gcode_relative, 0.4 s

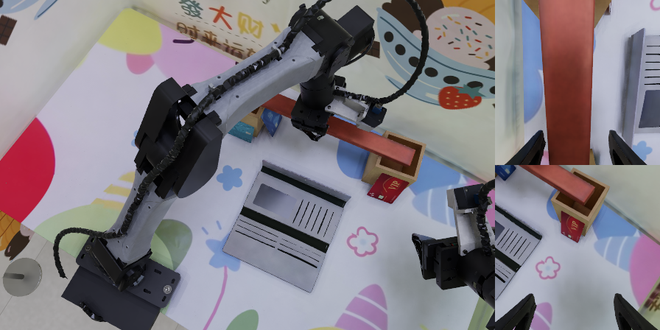R 273 -237 172, 47 32 -82, 58 -81 1, 76. L 401 13 112, -2 -25 -97, -100 -2 3, 62. Camera 55 1 811, 28 14 -95, 44 -90 0

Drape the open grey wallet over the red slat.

T1 G91 G1 X0.0 Y0.0 Z0.0 A0.0 B0.0 C0.0 S76.5
T2 G91 G1 X-3.6 Y0.5 Z25.0 A-0.1 B0.3 C0.1 S62.2
